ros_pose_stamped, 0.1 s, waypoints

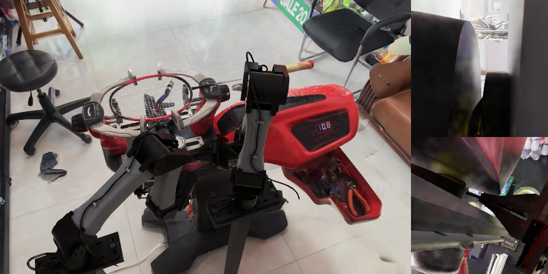R 213 -170 913, 49 74 -45, -86 36 -36, 28. L 279 -44 842, 99 10 -12, 12 -1 99, 3. Camera -367 23 1752, 59 -22 -77, -35 -94 0
right_pose: {position: {x: 0.2129, y: -0.1698, z: 0.9130}, orientation: {x: -0.548, y: 0.653, z: 0.147, w: 0.502}}
right_gripper: {position: 0.0277}
left_pose: {position: {x: 0.2793, y: -0.0437, z: 0.8423}, orientation: {x: 0.506, y: 0.550, z: 0.498, w: 0.440}}
left_gripper: {position: 0.0026}

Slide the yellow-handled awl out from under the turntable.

right_pose: {position: {x: 0.2130, y: -0.1695, z: 0.9134}, orientation: {x: -0.547, y: 0.655, z: 0.146, w: 0.501}}
right_gripper: {position: 0.0283}
left_pose: {position: {x: 0.2723, y: -0.0390, z: 0.8423}, orientation: {x: 0.500, y: 0.555, z: 0.502, w: 0.436}}
left_gripper: {position: 0.0000}
